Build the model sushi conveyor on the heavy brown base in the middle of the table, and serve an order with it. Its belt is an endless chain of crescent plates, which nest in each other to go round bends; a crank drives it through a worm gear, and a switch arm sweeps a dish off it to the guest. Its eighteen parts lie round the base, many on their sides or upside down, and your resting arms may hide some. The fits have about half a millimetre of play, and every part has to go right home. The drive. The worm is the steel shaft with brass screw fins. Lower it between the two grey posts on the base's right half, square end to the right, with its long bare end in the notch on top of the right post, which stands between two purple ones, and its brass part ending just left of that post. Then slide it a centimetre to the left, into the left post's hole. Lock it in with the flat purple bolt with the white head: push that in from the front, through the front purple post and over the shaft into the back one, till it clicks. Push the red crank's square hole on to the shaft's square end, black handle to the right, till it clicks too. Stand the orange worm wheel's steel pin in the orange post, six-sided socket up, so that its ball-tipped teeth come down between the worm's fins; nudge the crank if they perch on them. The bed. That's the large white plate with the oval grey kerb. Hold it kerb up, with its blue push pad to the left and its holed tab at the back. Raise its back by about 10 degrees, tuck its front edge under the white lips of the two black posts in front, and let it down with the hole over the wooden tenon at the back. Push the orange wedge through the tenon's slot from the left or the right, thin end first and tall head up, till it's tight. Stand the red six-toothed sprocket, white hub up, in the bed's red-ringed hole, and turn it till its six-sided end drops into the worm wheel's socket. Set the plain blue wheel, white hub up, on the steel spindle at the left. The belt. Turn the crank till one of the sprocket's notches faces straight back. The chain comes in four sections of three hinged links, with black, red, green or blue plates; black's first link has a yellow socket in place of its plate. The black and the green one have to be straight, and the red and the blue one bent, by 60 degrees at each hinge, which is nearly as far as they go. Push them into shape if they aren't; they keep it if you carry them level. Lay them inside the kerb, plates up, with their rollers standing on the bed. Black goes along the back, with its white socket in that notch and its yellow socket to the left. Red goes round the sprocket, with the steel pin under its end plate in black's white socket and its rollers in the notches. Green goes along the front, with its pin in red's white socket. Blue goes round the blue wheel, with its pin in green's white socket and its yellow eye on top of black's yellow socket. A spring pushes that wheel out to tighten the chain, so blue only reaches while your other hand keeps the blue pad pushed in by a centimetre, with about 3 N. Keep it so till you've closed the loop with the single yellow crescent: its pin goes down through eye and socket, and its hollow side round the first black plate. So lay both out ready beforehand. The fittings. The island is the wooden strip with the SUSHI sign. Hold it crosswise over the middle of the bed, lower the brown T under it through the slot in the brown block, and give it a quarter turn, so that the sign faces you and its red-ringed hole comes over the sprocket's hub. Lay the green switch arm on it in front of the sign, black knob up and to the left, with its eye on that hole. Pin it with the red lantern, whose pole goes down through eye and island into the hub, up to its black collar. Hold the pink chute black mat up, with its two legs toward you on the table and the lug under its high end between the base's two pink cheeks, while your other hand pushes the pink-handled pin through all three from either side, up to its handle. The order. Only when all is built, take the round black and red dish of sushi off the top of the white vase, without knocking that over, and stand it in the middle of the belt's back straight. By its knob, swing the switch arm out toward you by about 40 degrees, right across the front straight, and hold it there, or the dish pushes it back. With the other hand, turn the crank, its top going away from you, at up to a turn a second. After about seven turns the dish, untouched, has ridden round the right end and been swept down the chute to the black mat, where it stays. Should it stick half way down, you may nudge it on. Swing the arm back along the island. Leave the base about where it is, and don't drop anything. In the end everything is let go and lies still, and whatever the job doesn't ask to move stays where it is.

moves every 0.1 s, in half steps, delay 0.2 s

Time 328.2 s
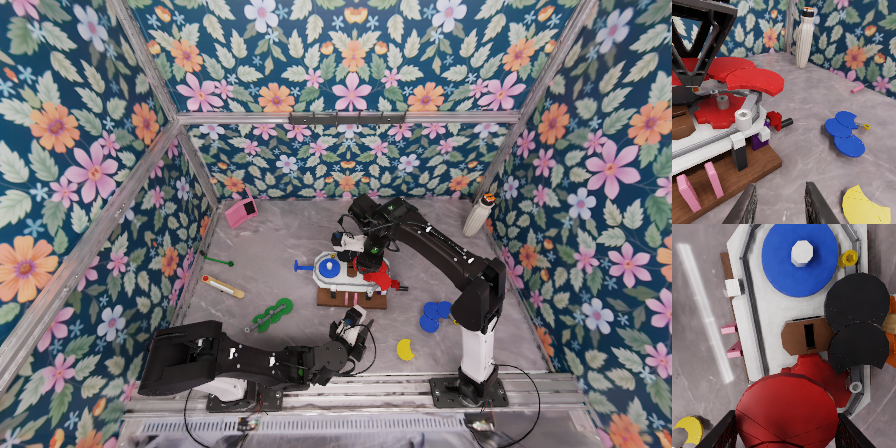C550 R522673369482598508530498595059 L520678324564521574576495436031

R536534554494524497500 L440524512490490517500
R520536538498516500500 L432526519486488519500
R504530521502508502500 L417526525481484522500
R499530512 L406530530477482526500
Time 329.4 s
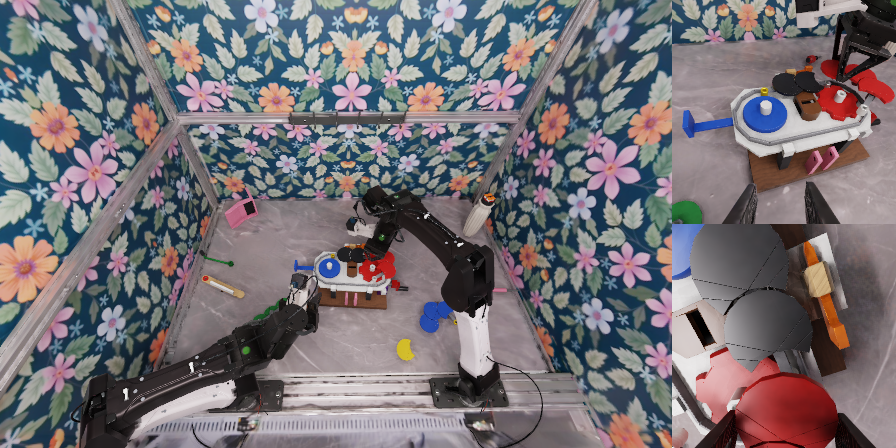C550 R530684380486599506546502589059 L480670341533545583594489468031

R498484504 L419522501464498520500
R498484504 L425516502466500516500
R499484506 L429510502468500515500
R499484506 L433508503468502513500
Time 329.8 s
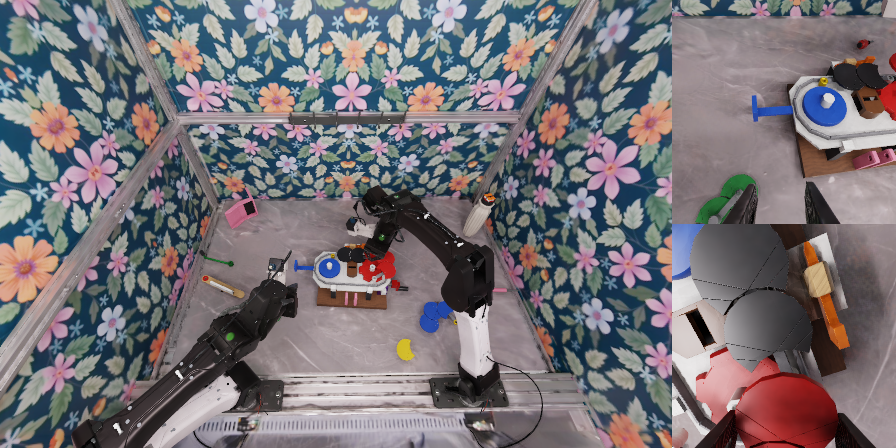C550 R530684380486599506546502589059 L464669346519558579598492483031

R499484506 L433508505466500512500
R499484506 L431506507467500510500
R498484504 L433504507467500510500
R498484504 L433504505467500508500
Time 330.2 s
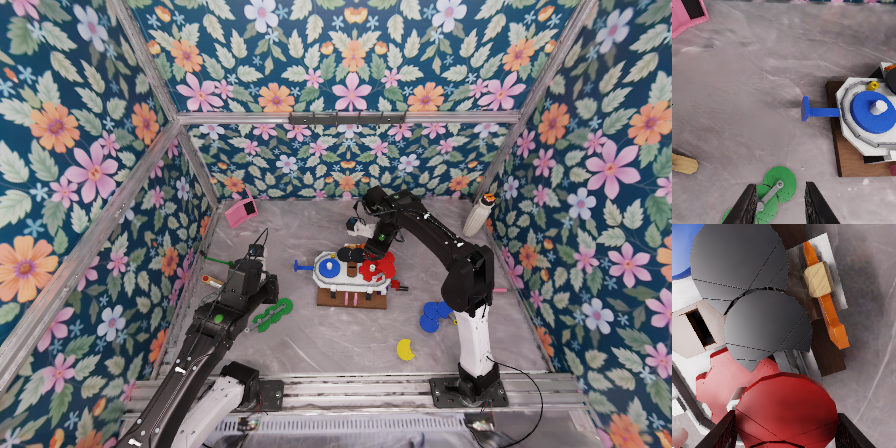C550 R530684380486599506546502589059 L450667351507568573600495495031

R496486504 L447504502471502507500
R498486504 L456506499473502505500
R498486504 L471508493479504504500
R498486504 L479506492482504502500
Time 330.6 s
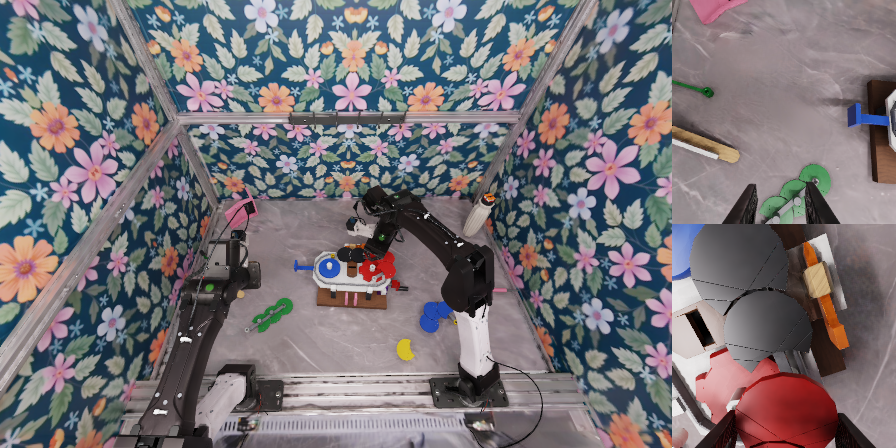C550 R530684380486599506546501589059 L437665356499577564600499503031

R498486502 L491510487486506500500
R498486502 L502510486488506499500
R498486502 L506512483490506499500
R498486502 L506510485492506499500
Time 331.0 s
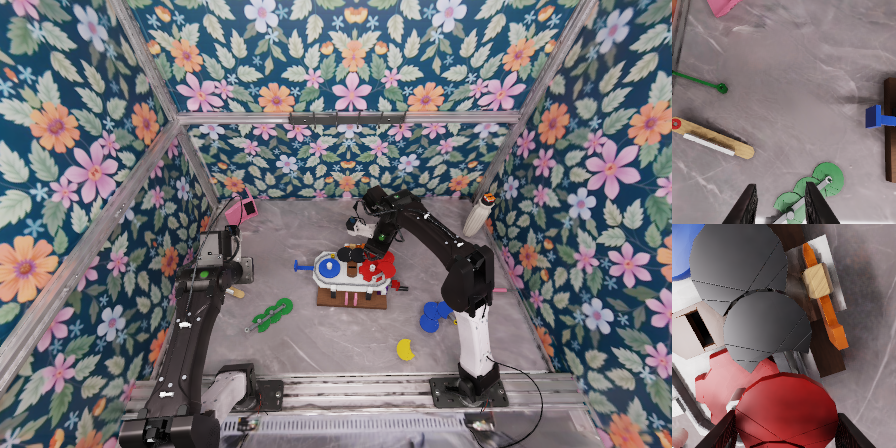C550 R530684381486599506546501589059 L434665356497580560600501504031

R498486502 L505508487492506499500
R498486502 L505508487492506499500
R498486502 L505508487494506499500
R498486502 L505508487494506497500
R498486502 L505510487494506497500
R498486502 L505510487494506497500
R498486502 L505510487494506499500
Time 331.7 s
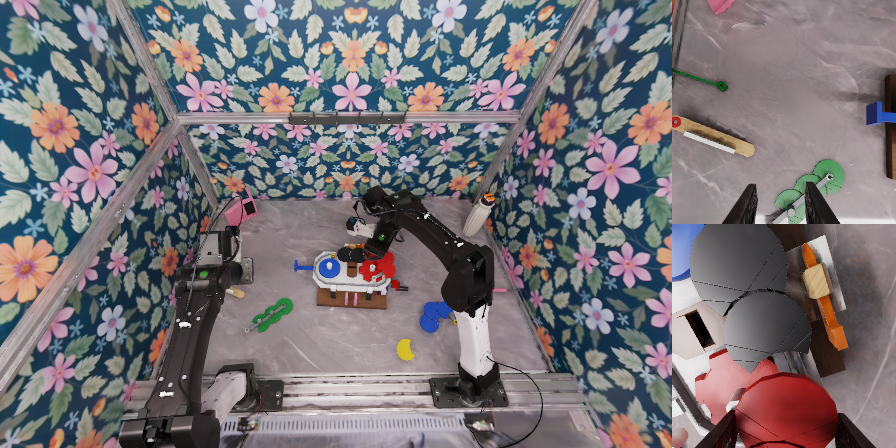C550 R530684381486599506546501589059 L434665356497580560600501504031

R498486502 L505510487494506499500
R496486502 L505510487492506499500
R496486502 L505510487494504497500
R498488500 L505510487494504497500
R498490500 L505510489494504497500
R498490500 L505508489494504497500
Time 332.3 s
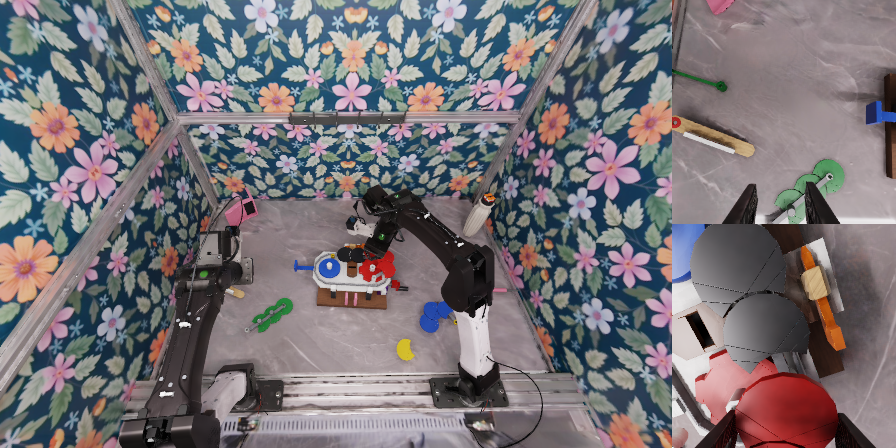C550 R530684381485599507546501589059 L434665356497580560600501503031

R498490500 L505510487494504497500
R500490500 L505510487494504497500
R498490500 L505510489494504497500
R498490500 L505510487494504497500
R498490498 L505510487494504497500
R498490500 L505510487494504497500
R500490500 L505510489494504497500
R500492500 L505508489494504497500
R498490500 L505508489494504499500
R498492498 L503508488494504499500
R498490498 L503508488494504499500
R498500500 L503508488494504499500
R498508502502498500500 L503508490494504499500
R498514502 L503508490494504499500
R500520500500496500500 L503506490494504499500
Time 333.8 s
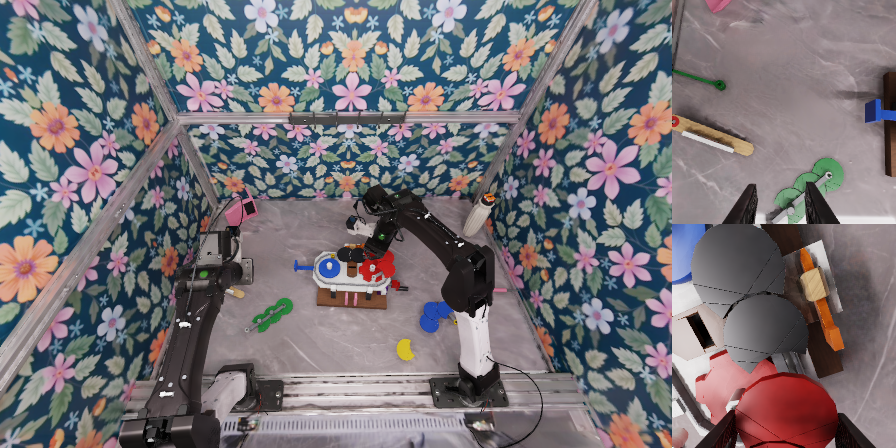C550 R529683381485599508546500589059 L434665356498581559600501503031

R502518498 L503506490494504499500
R502510498 L503506490496504500500
R500506496 L503506492
R501506494 L503506492
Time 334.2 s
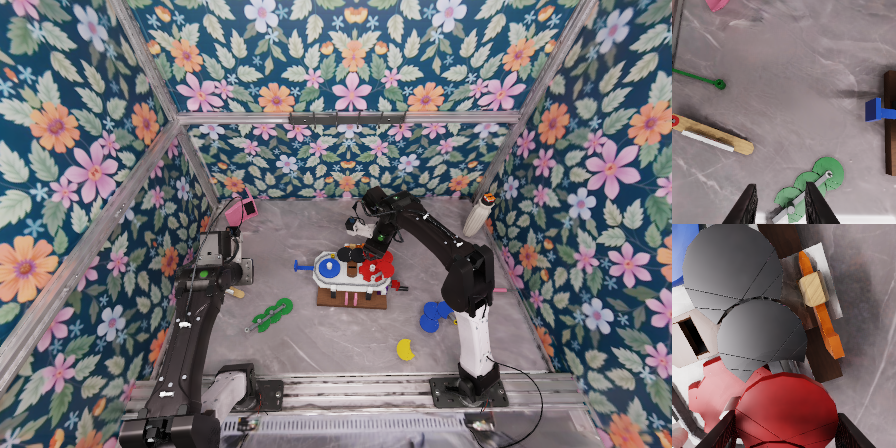C550 R529685382484598508546500589059 L434666355498581559600501502031

R503506494 L503506492
R503506494 L503506492
R503504494 L503506492
R503504492 L503506492
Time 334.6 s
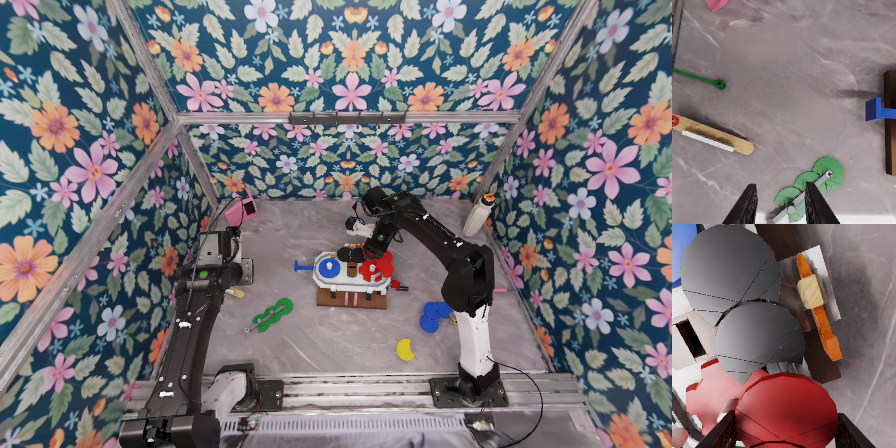C550 R529685382484598508545500589059 L434666355498581559600501502031

R503504492 L503506492
R503504492 L503504494
R503504492 L503504494
R503504492 L501504494
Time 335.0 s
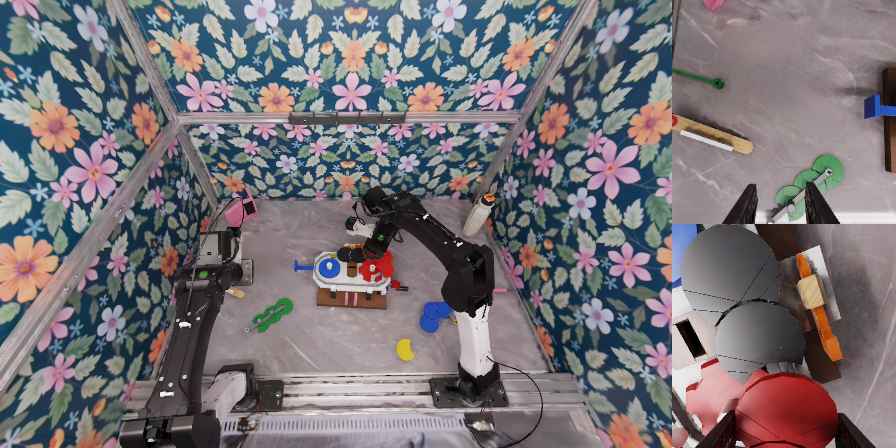C550 R529685382484598508545500589059 L434666355499581558600501501031

R501504494 L500504496
L502504496
L500504496
L500504496
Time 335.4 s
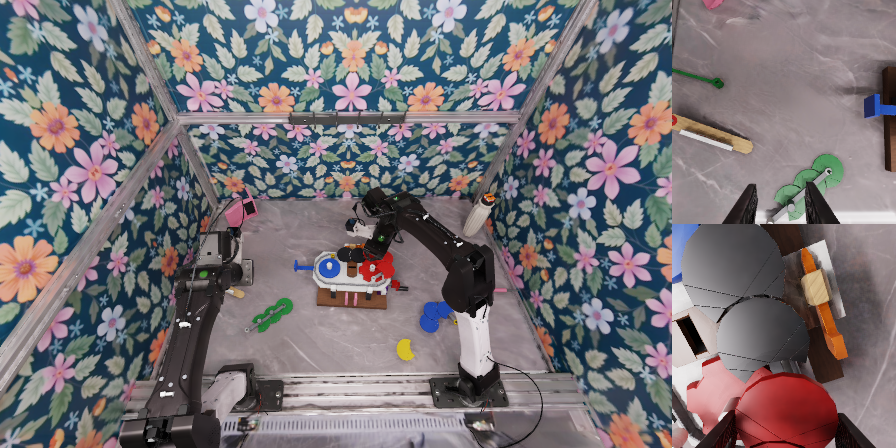C550 R529686381484599507545500589059 L434666355499581558600501501031

L500502496
L500504496
L500504496
L500502496
R500504500 L500504496
R500510500 L500504496
R500514500 L500504496
R500516500 L500504496
R500516502 L500504496
R502516502 L500504496
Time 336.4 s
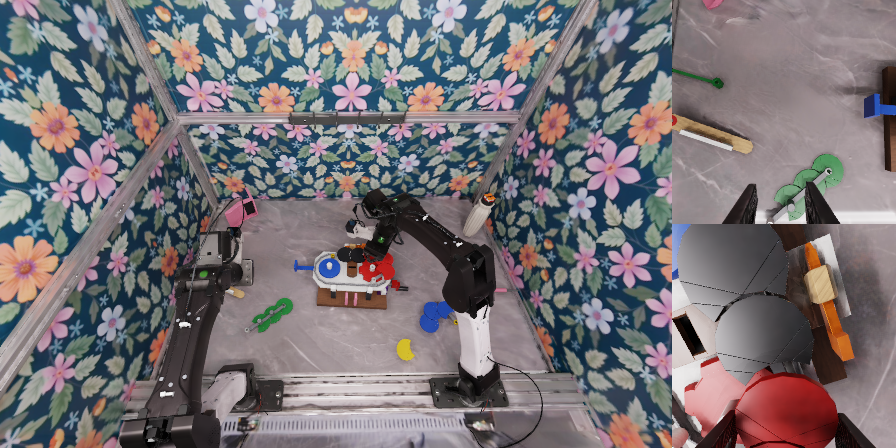C550 R530688381485599507545501589059 L434666355499581558600501501031

R502518502 L500502496
R500518500 L500502496
R500514500 L500504498
R500508498 L500502498
